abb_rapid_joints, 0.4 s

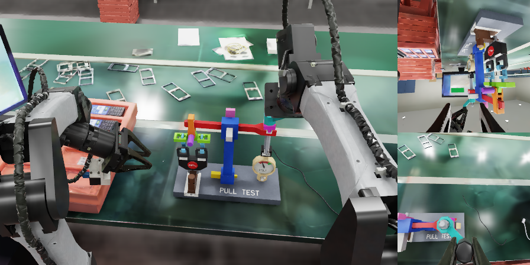R joints 10 74 80 -51 12 4, 353 -170 300, 72 -7 -69, -1 -100 9, 19. L joints 14 84 63 -67 55 -91, 274 128 190, 22 -79 -57, 97 26 2, 36. Camera -262 -45 730, 76 8 -64, 10 -99 0
T_ROB_R: MoveAbsJ [10.4,73.7,79.7,-50.8,11.9,4.1], vmax, fine, tool0;
T_ROB_R: g_MoveTo 19.5;
T_ROB_L: MoveAbsJ [14.2,83.9,62.8,-67.3,55.2,-90.8], vmax, fine, tool0;
T_ROB_L: g_MoveTo 35.8;

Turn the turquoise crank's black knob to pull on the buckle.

T_ROB_R: MoveAbsJ [2.3,72.0,77.3,-46.9,-4.4,-5.7], vmax, fine, tool0;
T_ROB_R: g_MoveTo 33.7;
T_ROB_L: g_MoveTo 36.0;
